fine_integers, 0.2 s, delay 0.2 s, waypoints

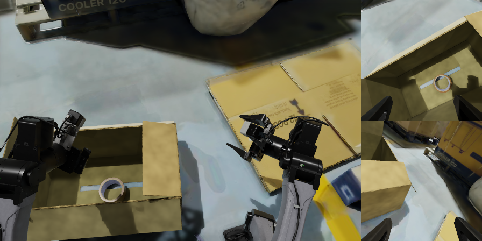R 232 -280 376, 76 60 -26, 65 -65 39, 87. L 310 175 382, 58 -24 -78, -60 -77 -20, 84. Camera -92 -17 1061, 50 -14 -85, -28 -96 0
23240,-28009,37582,-20371,-12303,-18131,8664,31023,17506,38162,27482,-10510,10362,8439

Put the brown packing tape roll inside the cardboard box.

23193,-28022,37539,-20407,-12304,-18188,8822,31361,17540,40854,26879,-10153,12125,8495
